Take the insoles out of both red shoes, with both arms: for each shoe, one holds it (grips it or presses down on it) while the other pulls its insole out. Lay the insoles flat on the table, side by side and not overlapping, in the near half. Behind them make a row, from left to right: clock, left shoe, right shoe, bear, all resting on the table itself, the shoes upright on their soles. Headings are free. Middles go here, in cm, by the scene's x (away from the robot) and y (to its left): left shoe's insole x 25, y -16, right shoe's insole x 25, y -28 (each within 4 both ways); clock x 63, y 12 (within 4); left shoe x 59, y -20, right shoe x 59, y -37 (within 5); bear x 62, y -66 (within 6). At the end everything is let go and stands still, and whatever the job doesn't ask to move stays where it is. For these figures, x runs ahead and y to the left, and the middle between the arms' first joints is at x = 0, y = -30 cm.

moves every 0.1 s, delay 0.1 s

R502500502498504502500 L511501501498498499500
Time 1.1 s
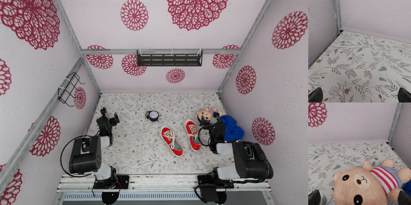C550 R598688373512519597599498488093 L418692376476530592596493527094

R504500504495508504500 L523502502496496497500
R508500507493513506500 L535503503493494496500
R509495510492516508500 L536501504493490494500
R510495509493516508500 L526497504494488495500
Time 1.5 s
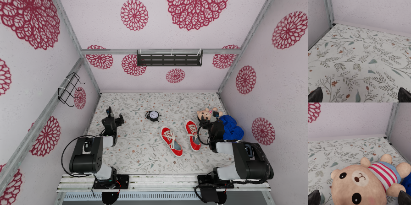C550 R599689375519525595598500481093 L430694377478536591596493526094

R512498507491517508500 L524498503493486495500
R513502505490518509500 L524502501492484495500
R512501504490517508500 L523502501492485495500
R511500504490518508500 L526506500491485495500
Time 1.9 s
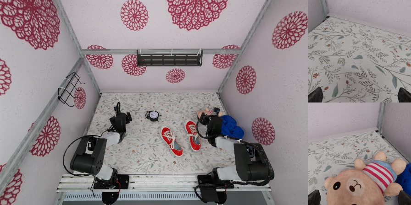C550 R601688378530534589594505467093 L443692380475542587594489533094

R511503504489518508500 L526511498489485495500
R510505503490517507500 L523511498489486496500
R511507502488518508500 L526511497489486496500
R511508501487518508500 L526511497489485497500
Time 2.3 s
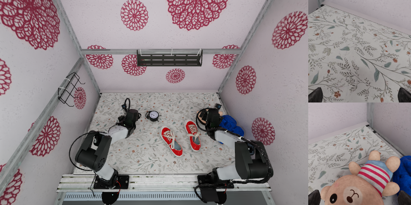C550 R603687381539544581588509453093 L454694381471551581590486541094

R510505501489517507500 L524510497489486498500
R510505501489518507500 L527510496489487498500
R510507499488518507500 L526510494489486498500
R509506499488517506500 L523510494489487499500
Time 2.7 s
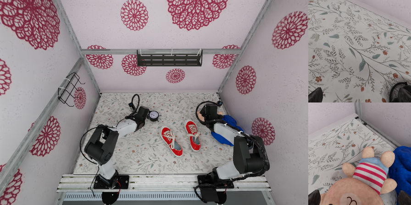C550 R606688384547555570579510439093 L467695383468559574586485549094

R510504498488517507500 L526510493489487499500
R511505497488518507500 L526510493488487499500
R510505497488517506500 L522509494489487500500
R511505496488518506500 L524509492489488500500
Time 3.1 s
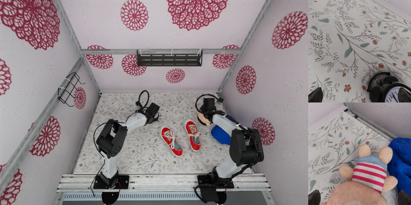C550 R607688387550564558569511429093 L481696385467567566581484557094

R513505494487519506500 L525510491488488500500
R513504494488518505500 L523510491488489500500
R514504492487518504500 L524511490488490500500
R514504490487517504500 L519511488487490501500
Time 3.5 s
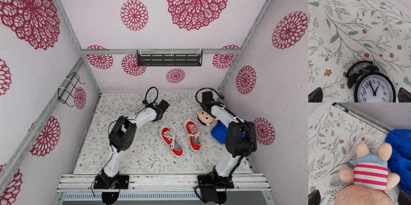C550 R608688390552573545558509419093 L492697386466573559575483564094

R513503490488515503500 L516511488488491501500
R512503489489514502500 L512511487488492502500
R510503488491510501500 L504510486490494503500
R508503489492509501500 L502509487491495504500
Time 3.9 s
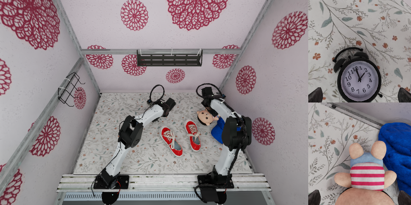C550 R610689391553578534548505412093 L501698387465578553570484570094

R508502490492508501500 L501509488491496504500
R508501493493507501500 L502508491492496504500
R507501494494506501500 L502508491493497504500
R506502492494506501500 L501508490493497504500
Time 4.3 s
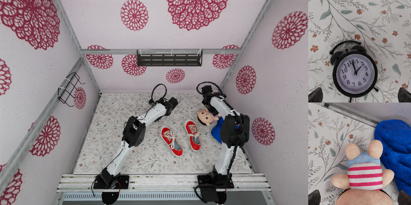C550 R611689391554579529543504410093 L504699387465580549568485572094

R506502493494506501500 L501508490493497504500
R506502494494506501500 L501507491493497504500
R505501493495505500500 L497508490493498505500
R505501492495504500500 L494508489494498505500
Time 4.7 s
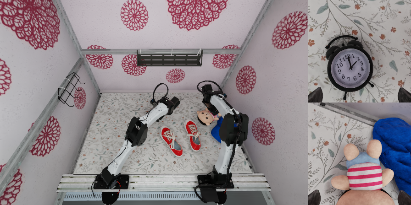C550 R611689391553581525540502408093 L507699387466581547566485574094

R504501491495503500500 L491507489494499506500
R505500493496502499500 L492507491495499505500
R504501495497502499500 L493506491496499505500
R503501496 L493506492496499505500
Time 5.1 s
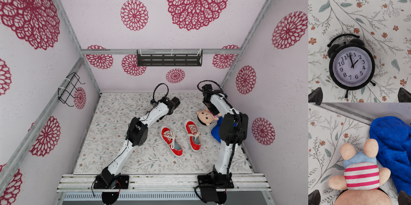C550 R612689390553582522538500408093 L506699386465582545566487574094

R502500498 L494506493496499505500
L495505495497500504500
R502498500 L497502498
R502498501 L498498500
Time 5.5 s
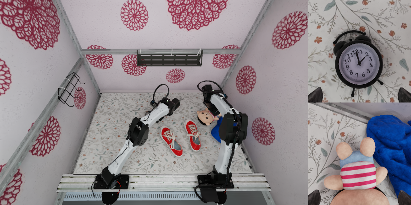C550 R612689389553582520537498407093 L505701384461582542566493575094

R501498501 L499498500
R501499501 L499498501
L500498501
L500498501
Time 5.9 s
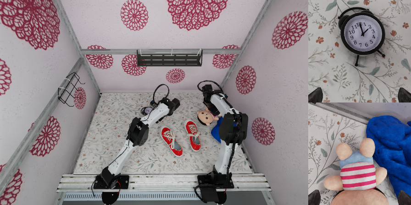C550 R612689389554582520537498407093 L505701384461582542566493575094

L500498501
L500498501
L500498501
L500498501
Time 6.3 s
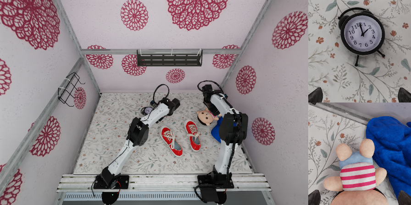C550 R612689389554582520537498407093 L504701384461582542566493575094

hold
R501501501500497500500 L496499506501498499500
R503502502500495500500 L491500511501497499500
R506505503499491500500 L485501519502495498500
R508506502499487500500 L479502526502493498500
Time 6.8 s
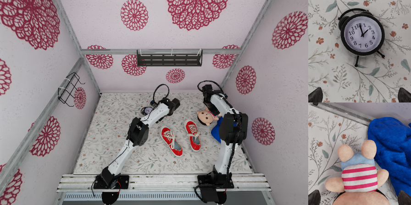C550 R613690390554581522539498408093 L504701385461582542566492575094

R511508505499488501500 L473505532502491498500
R513506510501489502500 L471509532501491499500
R514505515503492502500 L472514524499493501500
R515511515503494502500 L474517518499495501500
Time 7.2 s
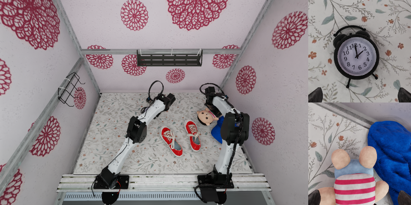C550 R619694391554581524545497411093 L497701395460581542558487581094

R512520512501495502500 L478521513498498501500
R508528510499495503500 L482524512
R503528507498495503500 L489512512
R500526505498495503500 L494503514503500497500
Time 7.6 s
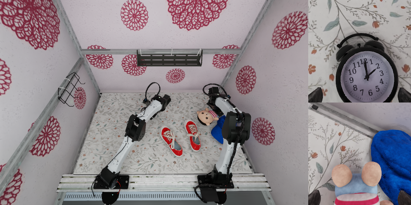C550 R624699394553580526546498411093 L490711397456581538556493582094

R499522504499496503500 L495501512503500497500
R499521504499496503500 L495502511503500497500
R499521503499497503500 L495504509
R498518501499497502500 L496499509502500498500
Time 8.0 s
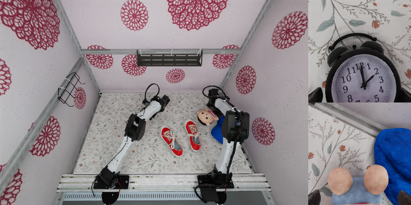C550 R625703395553581527547498412093 L489714398456581538557492582094

R498517501499497502500 L497496510503500497500
R498516501499497502500 L496498509502500498500
R498517502499497502500 L495500509
R499518500498497503500 L494502508
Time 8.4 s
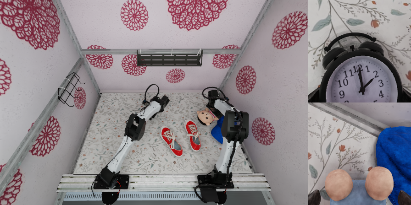C550 R625705396553580527547499412093 L490715399457581539557490582094

R499516499498497503500 L494502507
R498513499498497503500 L495502505
R497510499498497502500 L495501504
R496510499498497502500 L495501504
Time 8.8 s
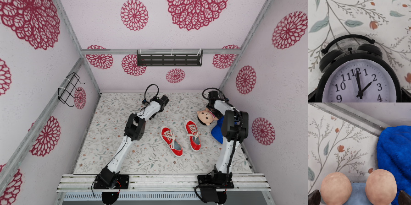C550 R626707396553580527547499412093 L489715400457581540557490582094

R496510499498497502500 L495500504
R496510499498497502500 L495499504
R496509499498497502500 L496499503
R497506499498498502500 L498499502
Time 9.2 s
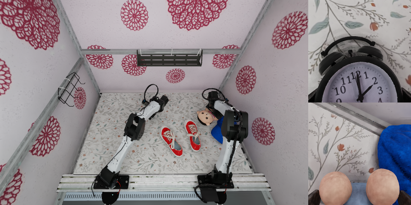C550 R625709396552581527548499412093 L488715401457581540556490582094

R498503500
R498502499 L502500500
R499502499
hold
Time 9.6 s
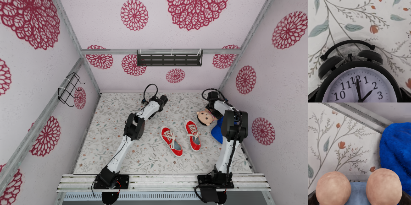C550 R625709396551582528549499413093 L488715401457581540556490582094

hold
hold
hold
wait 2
R500500500500500500460 L501499500500500499460
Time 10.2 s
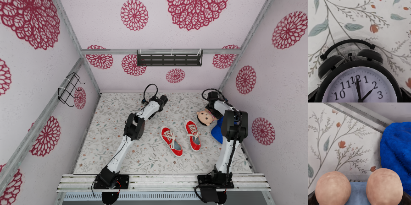C550 R625709396551582528549499413093 L488715401457581540556490582094

R500500500500500500460 L501499500500500499460
R499500500500500500460 L501499500500500499460
R499500500500500500460 L501499500500500499460
R499500500500500500460 L501499500500500500460
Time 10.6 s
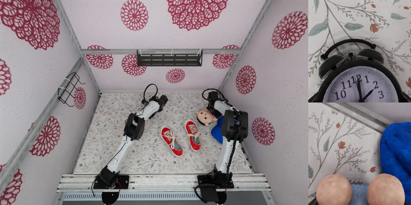C550 R625709396551582528549499413074 L488716401457581540556490582083

R499500500500500500460
R499486500503500499490 L501487500503500499490
R499472500506500498490 L500475500505500498490
R500458500509500498490 L500463500508500497490
R500445500512500497490 L501452503510500496490
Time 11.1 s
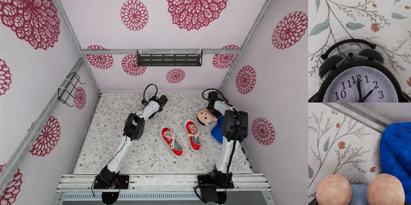C550 R625709395551582527549498413074 L488714400458582539556489582083

R501447502512500497490 L502457505510500497490
R500455504511500497490 L502469506508500498490
R501469503508500497490 L501484504505500500490
R501476503506500497490 L500491503504500501490
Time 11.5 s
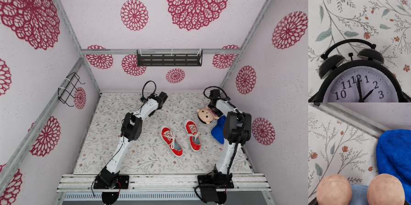C550 R625701395551580531549502413074 L488705401461581544556482581083

R502476503507500497490 L500491502504500501490
R502476503507500497490 L499491502504500501490
R502477503507501497490 L499490502503500501490
R502481504506501498490 L499488503504499501490
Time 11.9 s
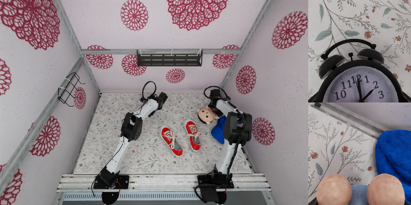C550 R625698395551579533549504413074 L488706400461581544556483581083

R502489503504501498490 L499489503503499501490
R501497502 L499491504503499501490
L499493503
L499496502
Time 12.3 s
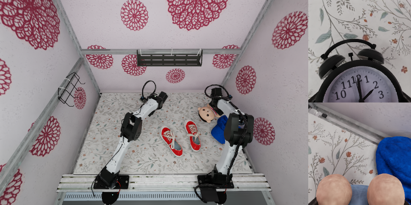C550 R626695396553577535549506413074 L488704401461579546556481581083

hold
R499502500
R499502500
R499502500 L500502499
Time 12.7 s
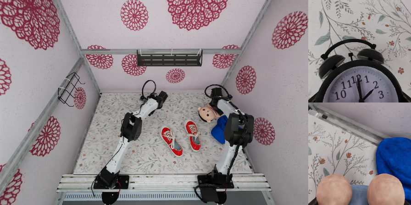C550 R626695396553577536549507413074 L488703402460579547556480581083

R499502500 L500502498
R499502500 L500502499
R500502500 L500502499
R500502500
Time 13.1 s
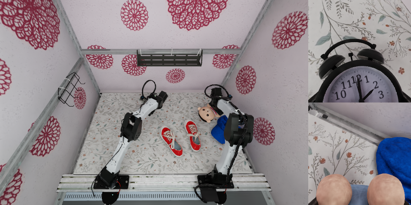C550 R625695396553577536549506413074 L488703402460579546556480581082

R500502500 L500502500
hold
R496502510499495500490 L487502505499501500490
R493501520499490499490 L474502509499502500490
R489501531499485498490 L463503513498504500490
R486501540500482499490 L454501518499504500490
R484503543499480499490 L455499522499505499490
R487503533499484500490 L472500517500506498490
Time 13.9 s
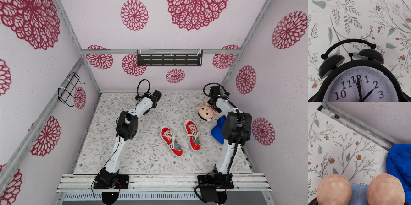C550 R623694404550576542560505420074 L473703405457579544556484582082

R487503532499483500490 L477501516499508498490
R486503534499482499490 L476503515498509498490
R484503540500480499490 L469503517498509498490
R486503533500484500490 L474502514499507497490
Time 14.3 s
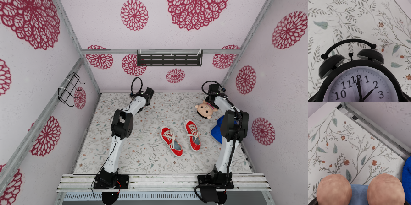C550 R620694413545575548570503429074 L464704409459579545559486579082

R485504532499483500490 L470501515499506498490
R485503534499482500490 L471501516500507498490
R484503539499480499490 L468501518499508497490
R485506529498483500490 L475502515500507497490
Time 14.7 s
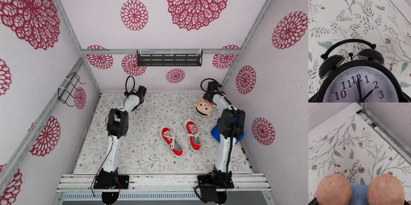C550 R617693423539574555580503440074 L452704413460580544561487578082

R484508527497483500490 L472501516500507497490
R483509528497482500490 L473501518500508498490
R482507535497480499490 L469501520500509498490
R484508527497483500490 L476501518501508498490
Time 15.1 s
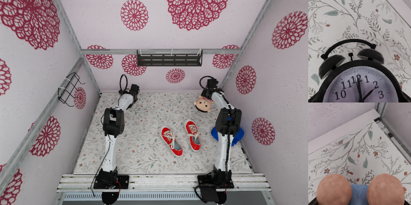C550 R614693432532573560587501451074 L441704415461581543563489577082

R485514524496484500490 L474502521501507497490
R486519522496485500490 L473505522500508497490
R486521527497484500490 L469507525500509497490
R488521520496487501490 L475515519498508498490
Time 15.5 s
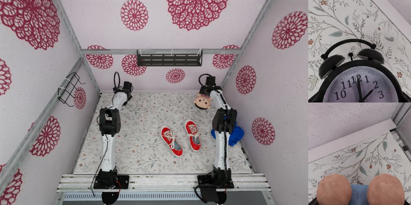C550 R612694440526573563592500462074 L430699421462580547565486575082

R490524513496490501490 L472522516496508498490
R492526508496493501490 L473524517496509498490
R494528508497495502490 L469522520496509498490
R495524509498495502490 L476519517497508498490
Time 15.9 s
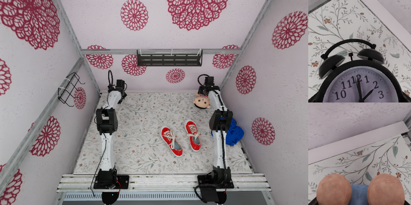C550 R611699444524574563594499466074 L419700425463580547567488573082

R495522506498496502490 L476524516497507498490
R495518503498496502490 L480529514496507498490
R495514502499496502490 L483532516497508497490
R495513503499496502490 L488531512497507497490
